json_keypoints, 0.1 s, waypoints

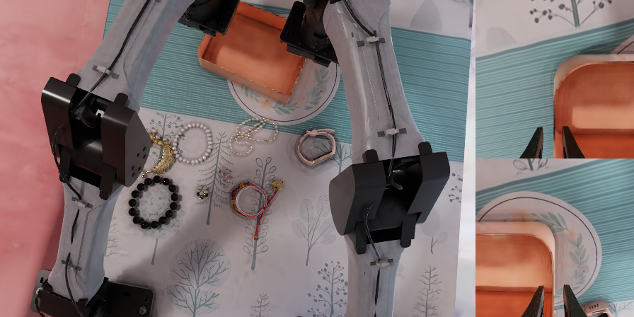R 470 -67 71, 5 0 -100, -21 -98 -1, 21. L 495 112 60, 9 -2 -100, -22 -98 0, 21. Camera 173 3 751, 14 3 -99, 18 -98 0
{"right": {"points": [463.7, -67.5, 190.8, 474.1, -47.1, 71.2, 465.3, -87.0, 70.7]}, "left": {"points": [484.1, 114.3, 179.7, 490.4, 92.0, 60.2, 499.6, 132.1, 60.3]}}

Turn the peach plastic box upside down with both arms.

{"right": {"points": [469.7, -67.4, 155.1, 474.7, -47.8, 35.1, 465.2, -87.2, 35.1]}, "left": {"points": [489.2, 111.7, 154.2, 491.9, 90.7, 34.5, 501.0, 129.2, 34.5]}}
